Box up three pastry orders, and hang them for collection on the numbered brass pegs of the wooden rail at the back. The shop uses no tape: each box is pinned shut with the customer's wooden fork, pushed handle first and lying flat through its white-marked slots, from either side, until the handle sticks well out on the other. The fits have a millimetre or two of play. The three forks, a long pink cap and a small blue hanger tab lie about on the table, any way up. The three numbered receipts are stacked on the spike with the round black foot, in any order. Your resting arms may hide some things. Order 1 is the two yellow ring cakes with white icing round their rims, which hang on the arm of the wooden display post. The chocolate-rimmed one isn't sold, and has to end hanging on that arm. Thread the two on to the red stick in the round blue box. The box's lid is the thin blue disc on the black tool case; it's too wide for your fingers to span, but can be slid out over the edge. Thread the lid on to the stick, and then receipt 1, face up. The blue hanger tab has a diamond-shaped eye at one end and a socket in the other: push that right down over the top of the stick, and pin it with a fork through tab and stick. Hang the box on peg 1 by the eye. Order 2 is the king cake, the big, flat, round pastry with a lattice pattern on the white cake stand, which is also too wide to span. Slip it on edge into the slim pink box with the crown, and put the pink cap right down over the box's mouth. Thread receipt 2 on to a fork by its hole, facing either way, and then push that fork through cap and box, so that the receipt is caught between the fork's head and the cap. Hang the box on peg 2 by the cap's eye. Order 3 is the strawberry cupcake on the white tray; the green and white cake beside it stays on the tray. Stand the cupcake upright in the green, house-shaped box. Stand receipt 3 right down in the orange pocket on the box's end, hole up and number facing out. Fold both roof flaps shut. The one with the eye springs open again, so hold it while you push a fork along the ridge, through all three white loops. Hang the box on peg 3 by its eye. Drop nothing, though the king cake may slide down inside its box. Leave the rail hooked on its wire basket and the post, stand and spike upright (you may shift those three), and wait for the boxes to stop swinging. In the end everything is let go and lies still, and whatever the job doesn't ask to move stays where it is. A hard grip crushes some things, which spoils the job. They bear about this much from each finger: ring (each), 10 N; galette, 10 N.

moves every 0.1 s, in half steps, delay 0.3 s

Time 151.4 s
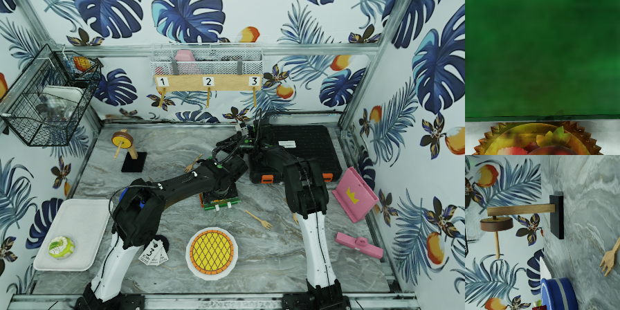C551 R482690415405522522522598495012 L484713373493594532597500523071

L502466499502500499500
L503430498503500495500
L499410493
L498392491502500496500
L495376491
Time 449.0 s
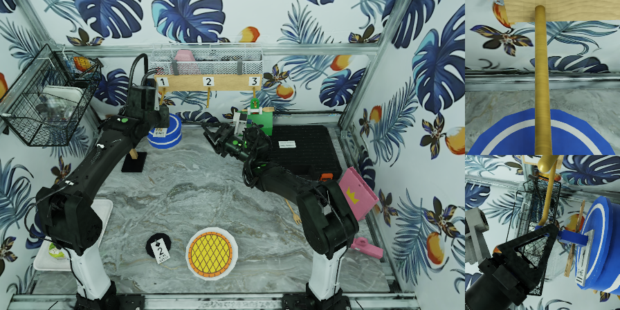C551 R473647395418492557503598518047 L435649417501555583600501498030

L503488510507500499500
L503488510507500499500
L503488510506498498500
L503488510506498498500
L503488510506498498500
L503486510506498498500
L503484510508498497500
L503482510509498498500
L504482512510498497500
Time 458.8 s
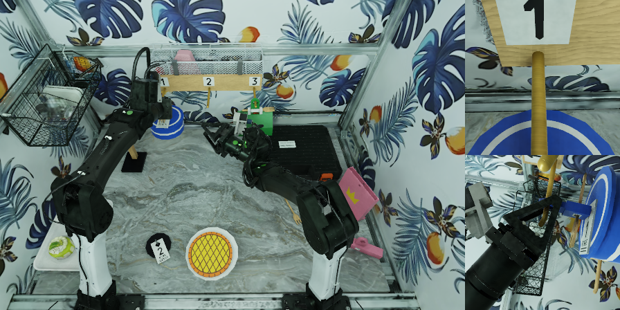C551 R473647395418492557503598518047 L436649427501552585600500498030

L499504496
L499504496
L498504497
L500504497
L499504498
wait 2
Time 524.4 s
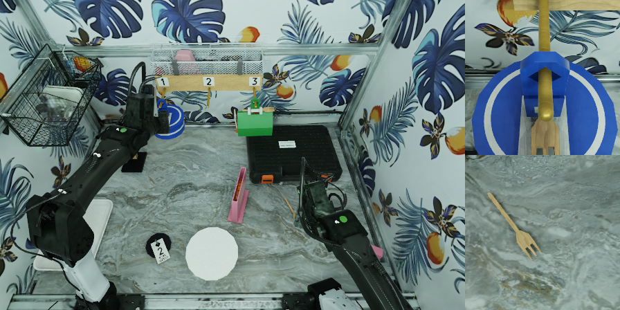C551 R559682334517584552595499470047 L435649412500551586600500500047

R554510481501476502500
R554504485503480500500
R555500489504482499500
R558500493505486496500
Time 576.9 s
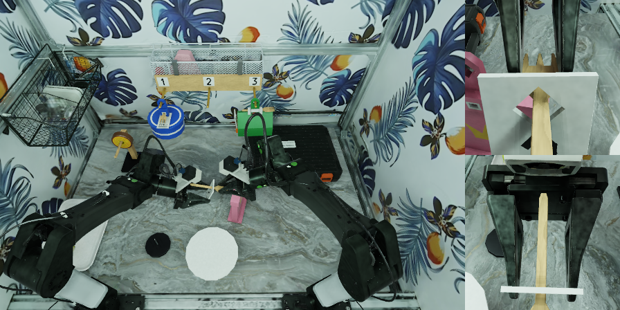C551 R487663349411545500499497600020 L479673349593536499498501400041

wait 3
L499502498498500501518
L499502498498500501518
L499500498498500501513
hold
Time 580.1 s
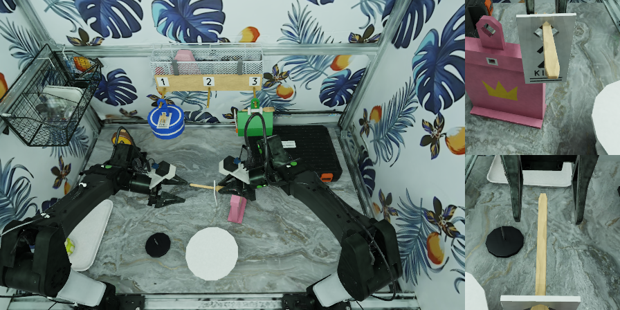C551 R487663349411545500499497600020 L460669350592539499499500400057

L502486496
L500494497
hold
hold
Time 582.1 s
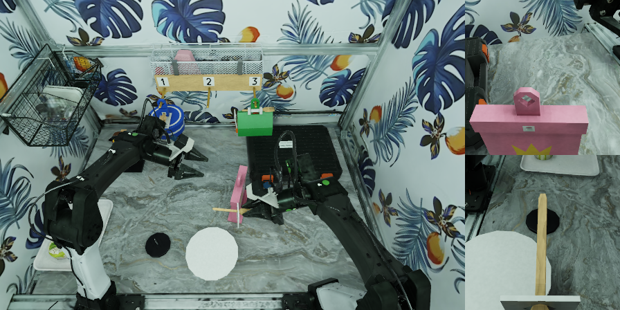C551 R506662328410544497495497600020 L477660368594528482480503402053

R574536503500510484490 L545538515494504499500
R554534511498508484490 L533538507491502502500
R549540530496508482490 L524540504490500503500
R548544541495510481490 L517542502488500504500
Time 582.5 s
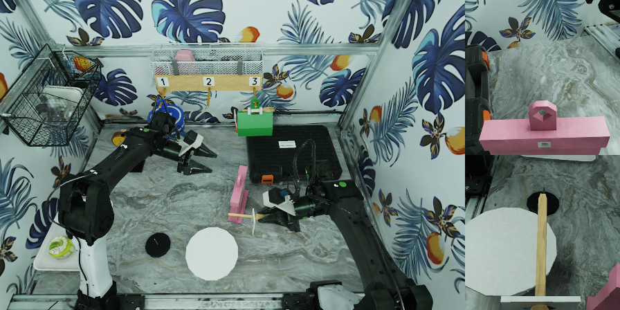C551 R517665328412547503500494600020 L483661370594527479477505403053

R551546554495514478490 L513546497488500504500
R542540543495514481490 L512544496488502504500
R540540547497514480490 L512542496489502506500
R543544555494514479490 L510536497491502505500
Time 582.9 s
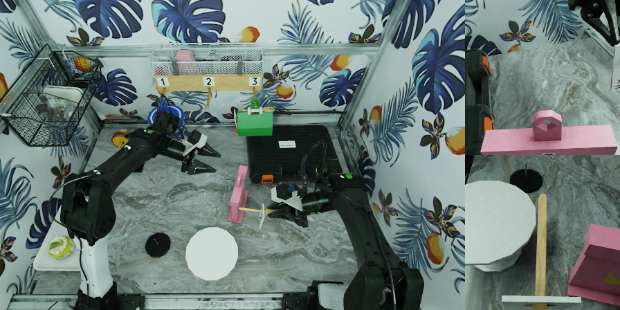C551 R524670335416553508506495600020 L485661370594526479477506403053

R548550567491516479490 L509536498489500506500
R543544555491516482490 L510536500489500506500
R540542550491516482490 L510536500489500506500
R536538548491514482490 L507536499491500505500
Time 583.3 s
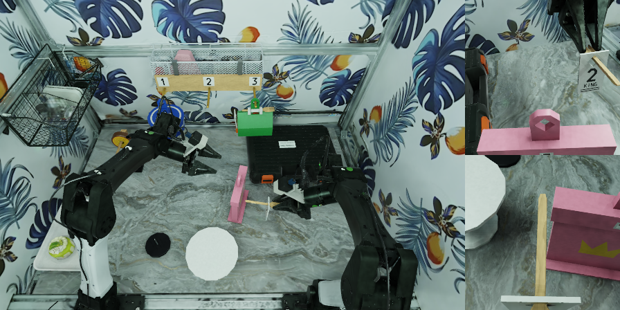C551 R529675345421560512511495599020 L485662370594526479477505403053

R534538550492514483490 L504530502492500503500
R531536539492514486490 L500518503
R518528529491514489490 L501504504
R507520525491512492490
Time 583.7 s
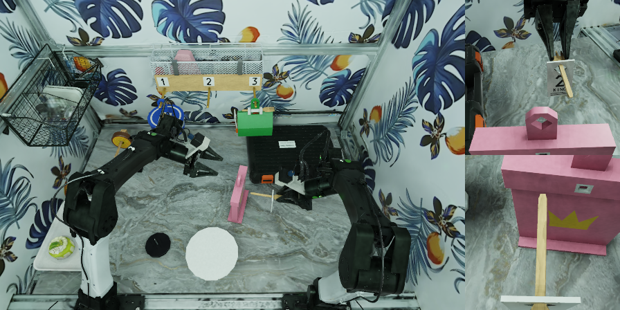C551 R533680354425565515515495599020 L486666369594527477476500403053

R502516522491510495490
R496514514491508495490
R490514503492504496490
R486512498493504495490
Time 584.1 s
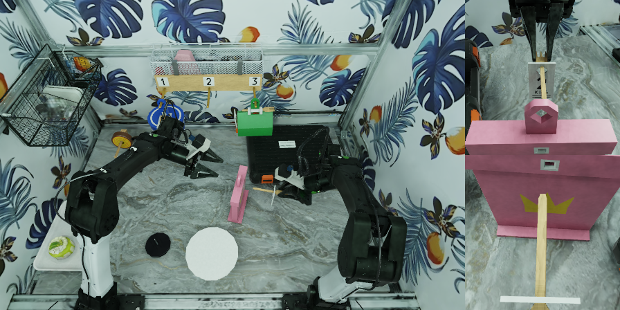C551 R534683359428567518520496598020 L486666370594527477476499403053

R486512498493502495490
R492512496492504496490
R495512491492502496490
R496512488492502496490
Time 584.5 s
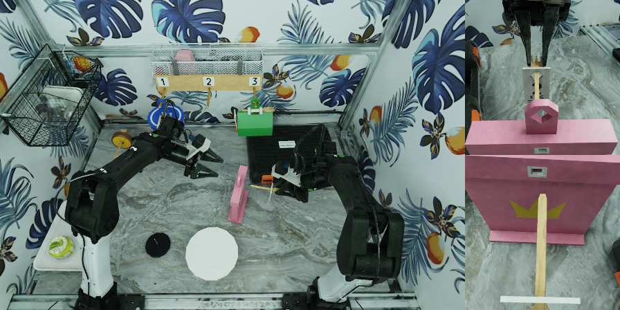C551 R532683360428567518521496598020 L486666370594527477476499403053

R497512487492500496490
R499512488493500495490
R503512490493502495490
R504512489493502495490
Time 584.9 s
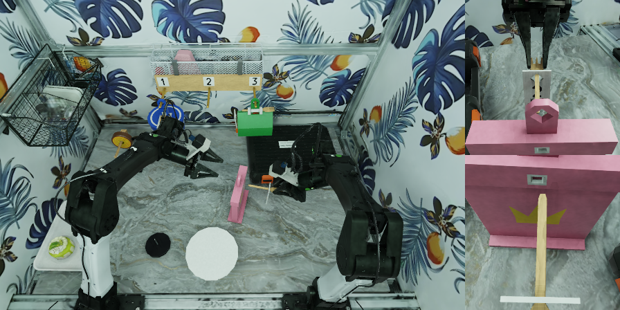C551 R530683360428567517520497598020 L486667370594527477476499403053

R504512489493502495490
R504512489492502496490
R503512490493502498490
R501510489493502498490
R500508490
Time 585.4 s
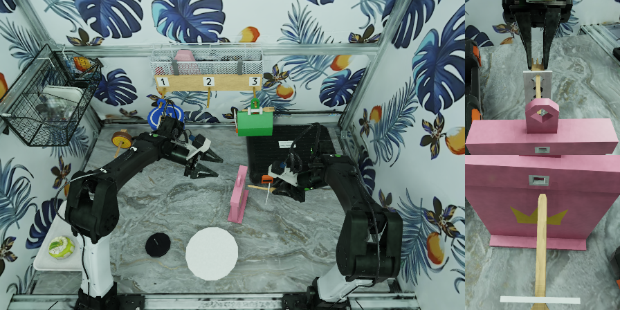C551 R530683360429568517520497598020 L486667370594527477476500403053

R500506490
R501504494
hold
hold
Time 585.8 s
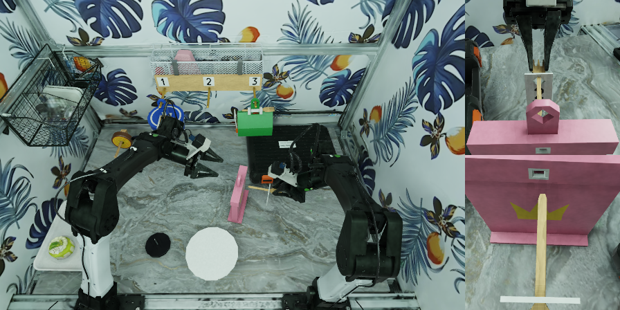C551 R531684360430569516521499598020 L486666370594527477476500403053

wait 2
L513502507504498499500
L530504515508494497500
L548518506508496497500
L561534493
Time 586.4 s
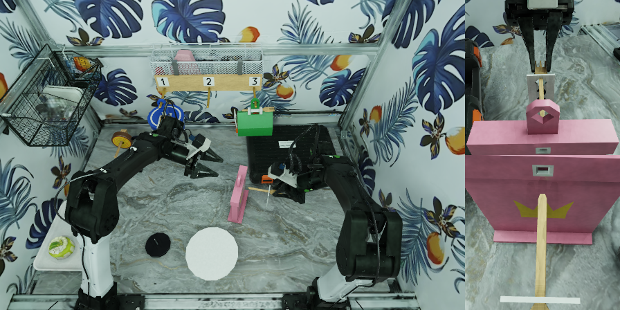C551 R531685359430570516521499598020 L486666370594527477476500403053

L545524492
L539522492500496500491
L531524494500496500491
L525530490497498502495
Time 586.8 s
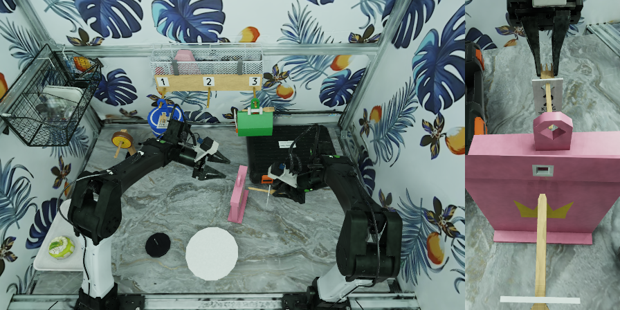C551 R531685359430570516521499598020 L495670369594527478476503403053

L526526487
L524526489
L521532491
L513530494
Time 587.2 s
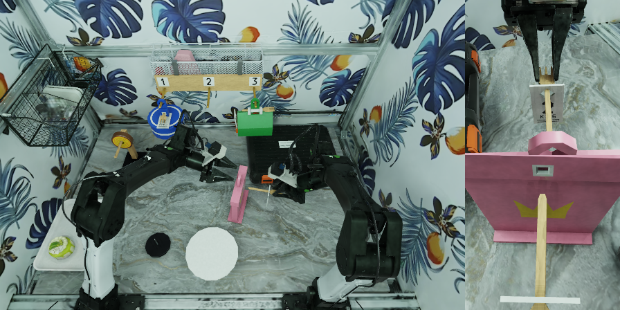C551 R531685359430570516521499598020 L499672368594527478476503403045

L512528496
L510530497
L513534494494500502500
L511532494494500502500
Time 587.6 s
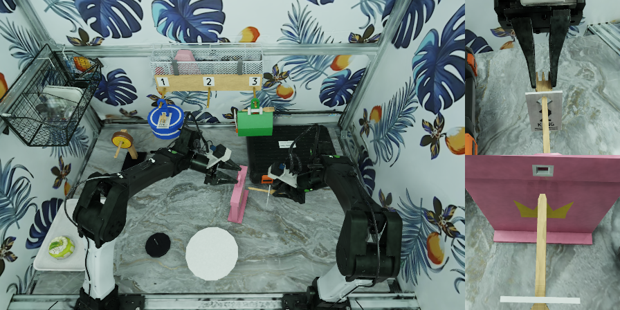C551 R531685359430570516521499598020 L502673367594527478477504403045

L509534493492500503500
L507536492492500503500
L505534493494500505500
L503534495494500505500
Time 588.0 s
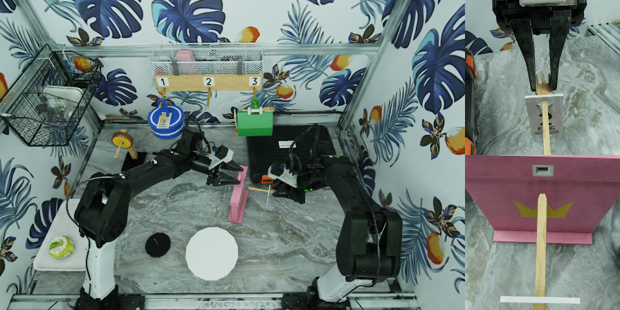C551 R531685359430570516521499598020 L503673366594526478476504403045

L502532496494500505500
L501530494494500505500
L501528494495500504500
L499528496495500504500
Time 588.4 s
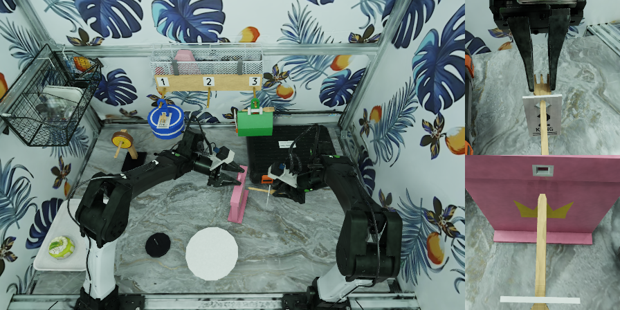C551 R531685359430570516521499598020 L504674366594526478476503403045

L499526496495500504500
L500520497
L500508500
hold
hold
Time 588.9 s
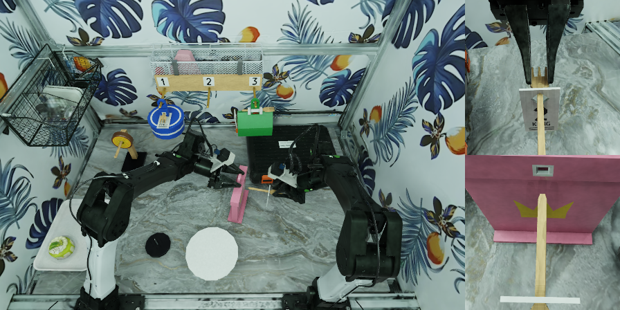C551 R531685359430570516521499598020 L504678365593528477476500403045

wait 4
L500496500502500499494
L500496500502500499494
L500496500502500499488
L500498500502500499488
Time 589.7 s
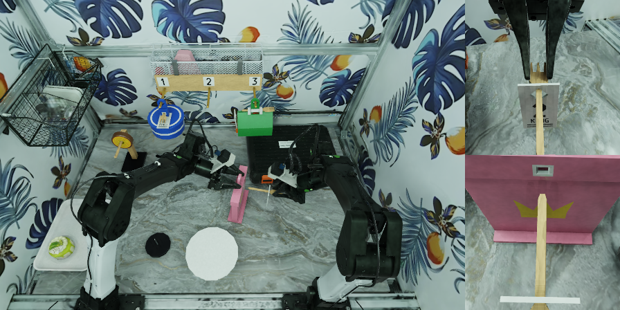C551 R531685359430570516521499598020 L504678365593528477476500403043

L500498500502500499488
L500498500500500500492
L500498500500500500494
L500498500500500500494
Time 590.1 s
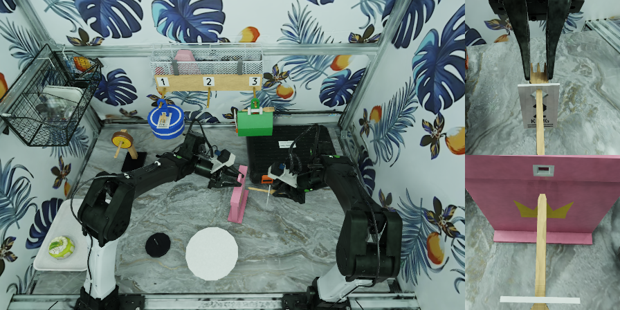C551 R531685359430570516521499598020 L504678365593528477476500403030

L500500500500500500504
hold
L500504500
L500506500
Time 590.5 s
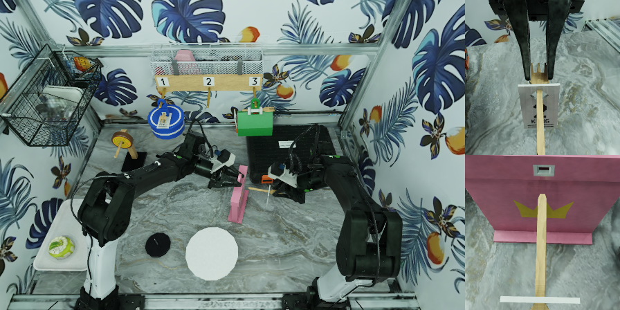C551 R531685359430570516521499598020 L504678365593528477476500403030

L500506500
L500506500
L499506498
L499506498
L499506498
L499506498
L499506498
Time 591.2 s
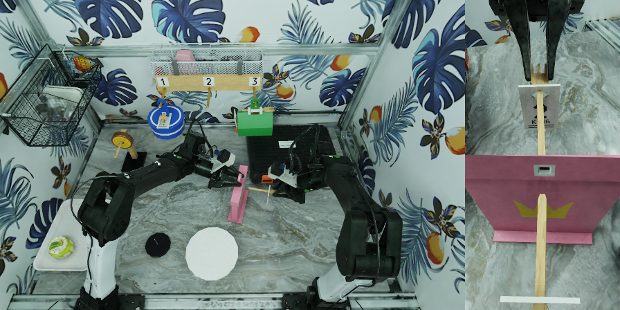C551 R531685359430570516521499598020 L504678365593527477476501403030

L499506498
L500506500
L500506500
L500506500
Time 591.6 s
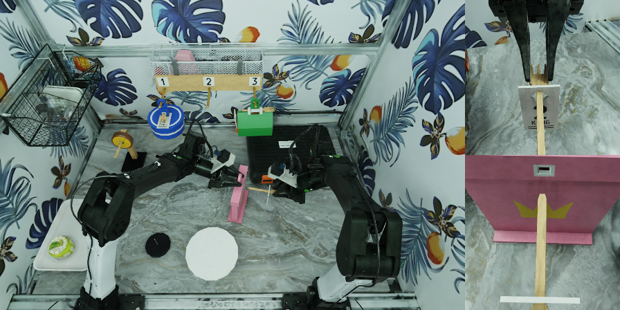C551 R531685359430569516521499598020 L504678365593527477476501403030

L500506500
L499506498
R495498504501500502490 L500506500
R492496506502502503490 L500506500
R488496507 L500506500
R482496506502504503490 L500506500
R484496505 L500506500
R484498502 L500506500
R488498501501500502490 L500506500
R491500502 L499504498
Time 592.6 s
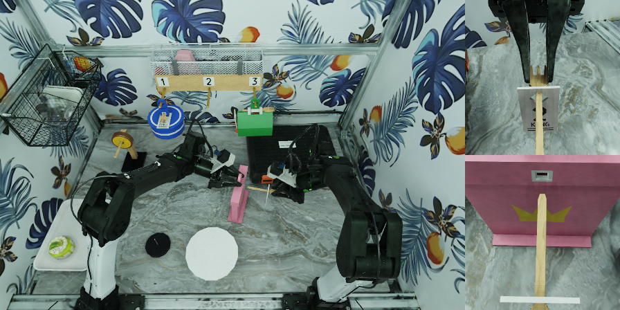C551 R529685359429569517522499597020 L504678365593527477476501403030

R491500502 L499504498
R494500502 L499504498
R494500502
R494500502
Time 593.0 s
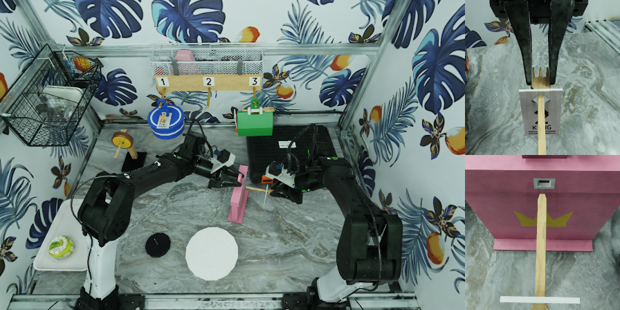C551 R528684359429568517523499597020 L504678365593527477476501403030

R494500502
R494502502
hold
hold
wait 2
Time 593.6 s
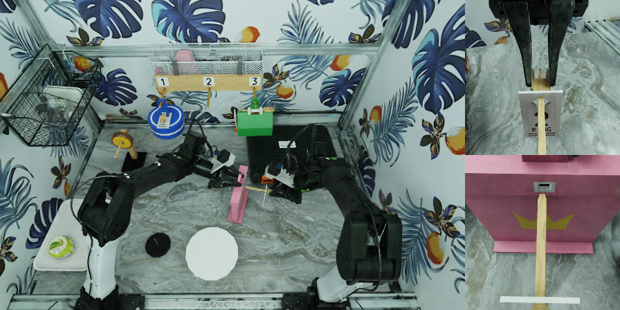C551 R528684359429568517522499597020 L504678365593527477476501403030

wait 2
R498500501
R497500502
R494498505
R492498506
R491498507
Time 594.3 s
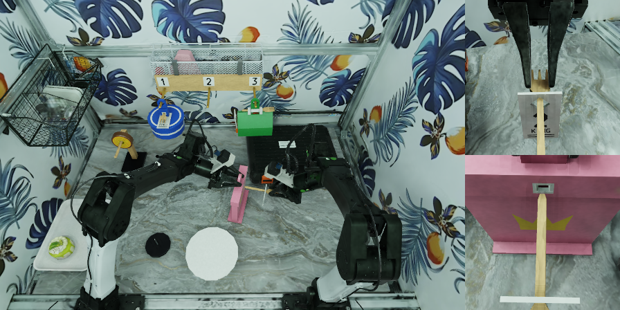C551 R527684359429568517522499597020 L504678365593527477475501403030

R491498507
R491500507
R491500507
R492502503
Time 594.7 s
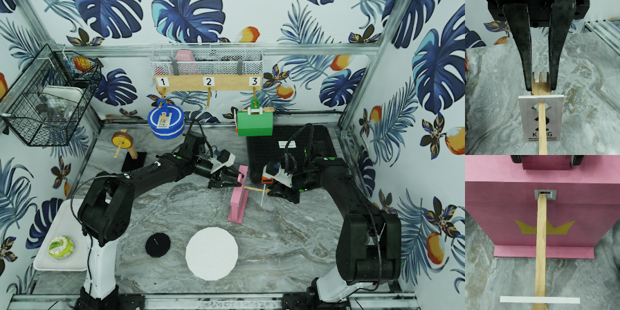C551 R526684359428568517522499598020 L504678365593527477475501403030

R494502502
R497502502
hold
hold
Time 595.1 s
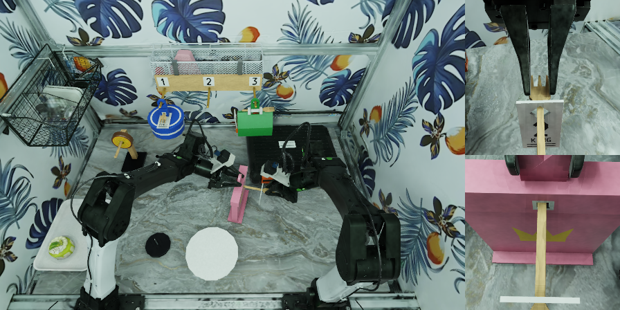C551 R524684360428567517522499597020 L504678365593527476475501403030

hold
hold
hold
hold
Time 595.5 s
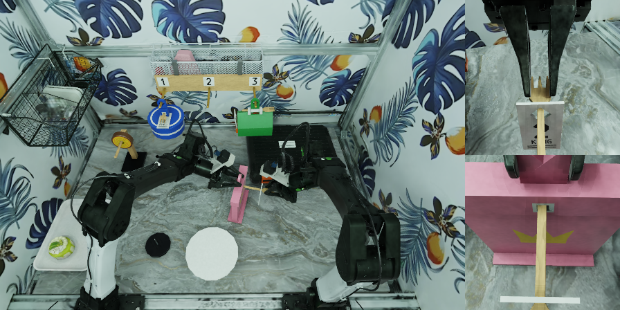C551 R524684360428568517522499597020 L504678365593527476475501403030

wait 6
R500502503
R497500505
R492500506
R488500507
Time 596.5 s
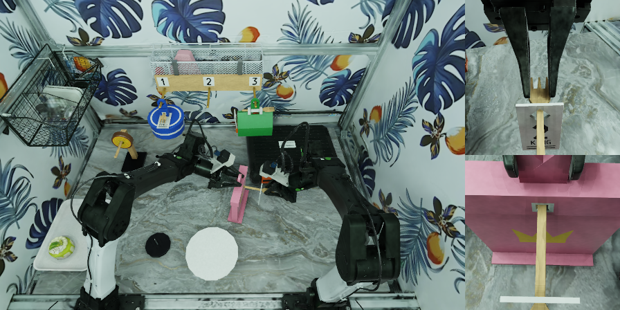C551 R524684360429568517522499597020 L504678365593527476475501403030

R486500508
R485500507
R483500508
R483500508
R483500508
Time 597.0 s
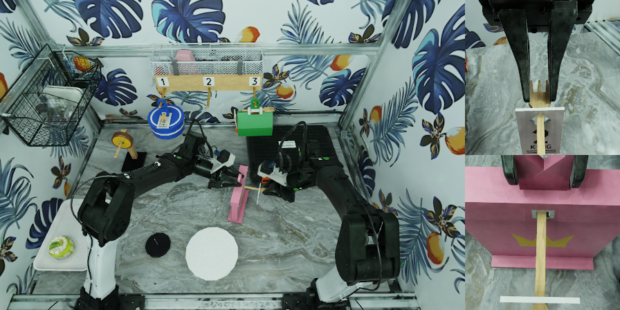C551 R522684361429568517522499598020 L504678365593527476475501403030

R482500509498502501490
R480500510
R479500512
R476500511
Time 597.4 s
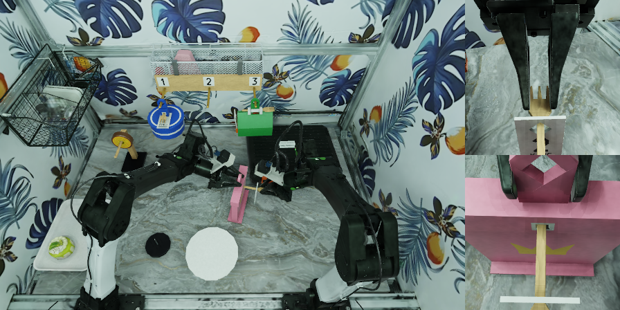C551 R520684361429568517522499598020 L504678365593527476475501403030

R474500513
R473500514
R474500513
R481502512
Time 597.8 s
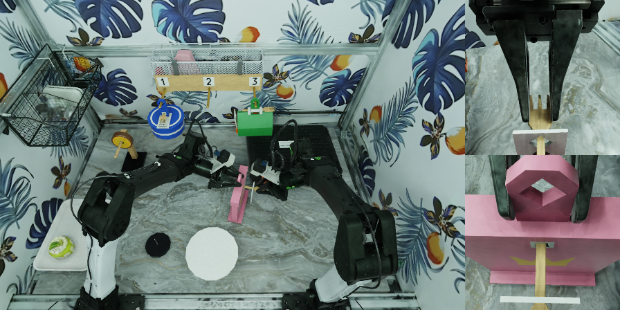C551 R516684362429568517522499597020 L504678365593527476475501403030

R483502511
R483500511
R480500510
R483502508
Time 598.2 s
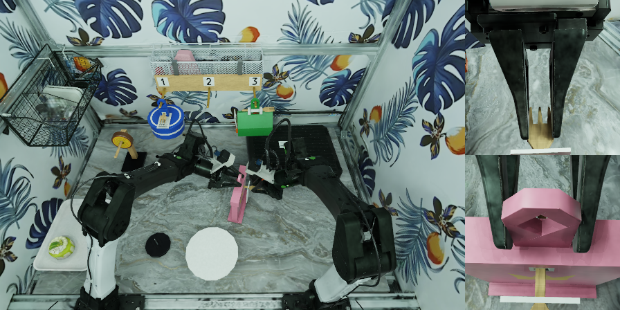C551 R513684363429568517522499597020 L504678365593527476475501403030

R485502507
R489502506
R492502503
R495502504
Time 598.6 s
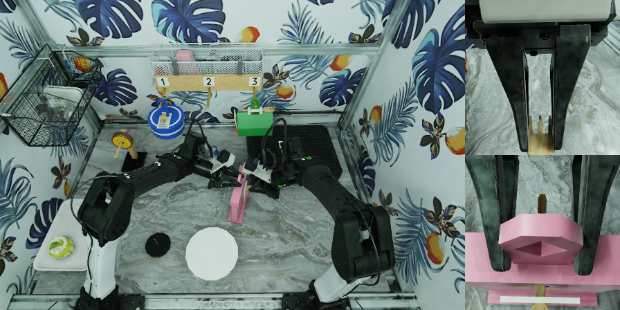C551 R511684363429568517523499597020 L504678365593527476475501403030

R495502504
R495502504
R495502504
R498502504
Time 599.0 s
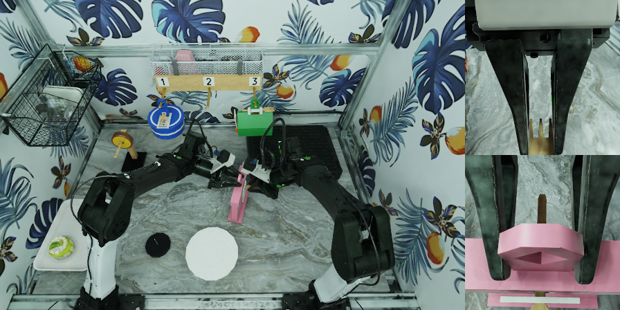C551 R510684363429569517523499597020 L504678365593527476475501403030

hold
hold
hold
hold
hold
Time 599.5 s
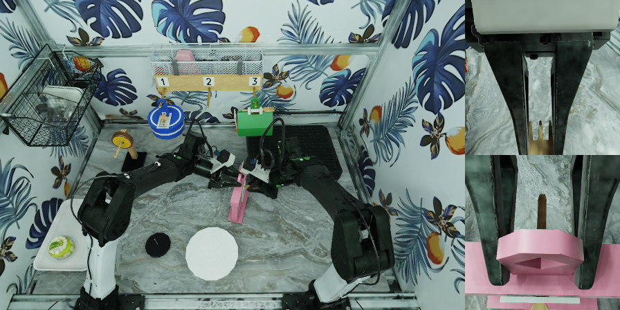C551 R510684363429568517523499597020 L504678365593527476475501403030

hold
R500502500500500500517
R501502502500500500517
R500500500500500500512
R500496500
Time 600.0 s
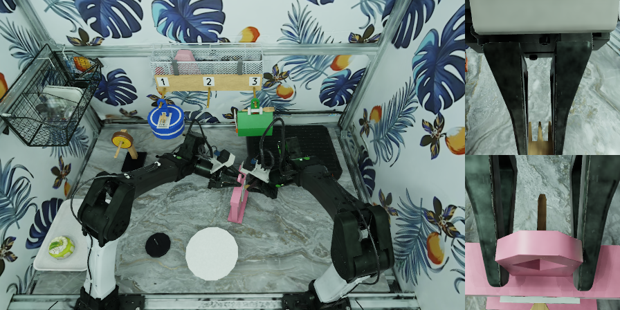C551 R510684364429568517523499597023 L504678365593527476475501403030

R502494499
R502494499
R512476483500498500500
R522460467497494500500
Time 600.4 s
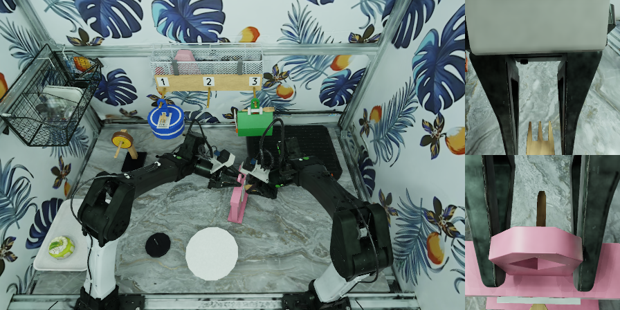C551 R510685364429568516523500597035 L504678365593527476475501403030

R528436478498496507500
R529416498500496516500
R522394534508500532500 L499472498503500498500
R512382554513502543500 L499440496506502495500
R504398560510502545500 L498426494505502496500
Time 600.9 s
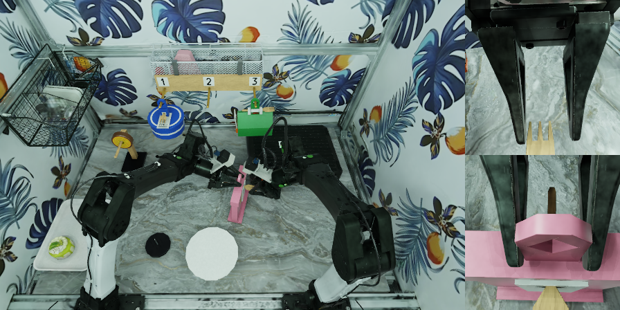C551 R513679363428568516523501597035 L504678365593527476475501403030

R502414560508500542500 L498414494505502496500
R500424558505502539500 L498402491502502496500
R500438546505500532500 L498398491502502493500
R503420562509502537500 L498366504506496488500
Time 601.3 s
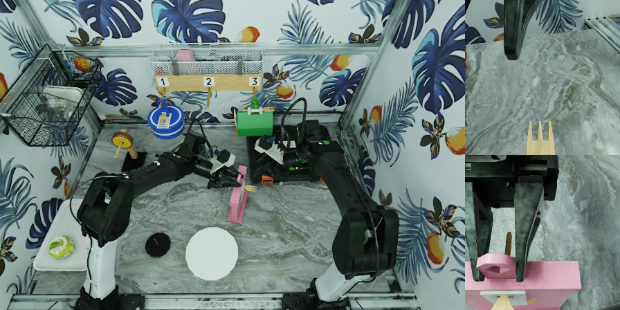C551 R516663373418552523526497597035 L503678365593530477476500403030

R507400583513504543500 L498332517512488483500
R508416568511504537500 L501334517515490480500
R505446539507502525500 L500338513520496477500
R499470511503498513500 L502350506520502474500
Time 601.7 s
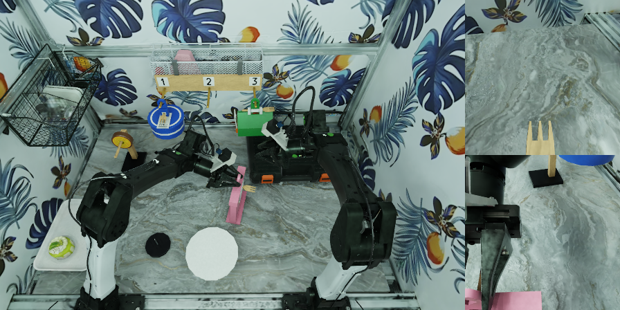C551 R516653383411537527529498596035 L503677365591534478479494402030

R503462526505498516500 L500352516522492473500
R504468525506500513500 L500358513522492473500
R505472522506500511500 L500358510525496470500
R508460532507502515500 L500350516526490469500
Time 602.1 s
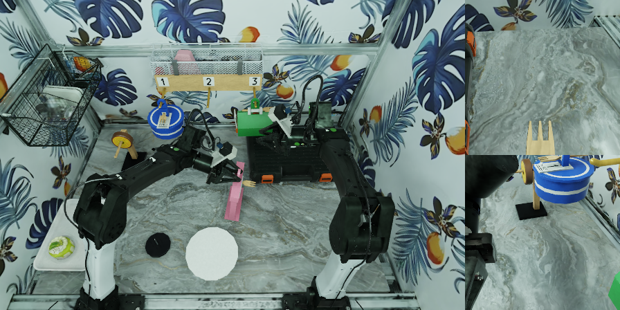C551 R517647388409528530531499595035 L503673367592536482484492402030

R507466528507500512500 L498356514528492470500
R511454540510502515500 L496352521528486470500
R510464528507502512500 L498352517529492469500
R509472521506502508500 L499356511529496469500
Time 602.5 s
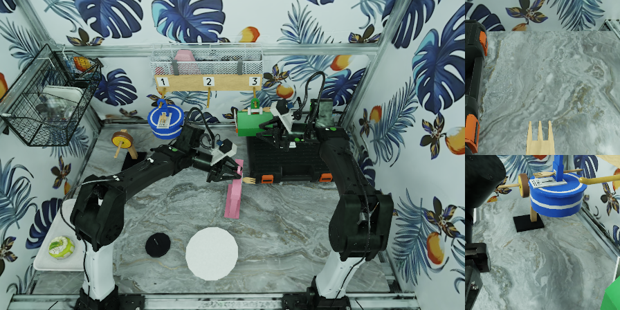C551 R517643392407522531531499595035 L503671369593536489491492401030

R508470527506502511500 L489358519528482470500
R511462537507502515500 L478360527526468472500
R512468534507502512500 L479358525526472472500
R511476524506502508500 L489348524529484469500
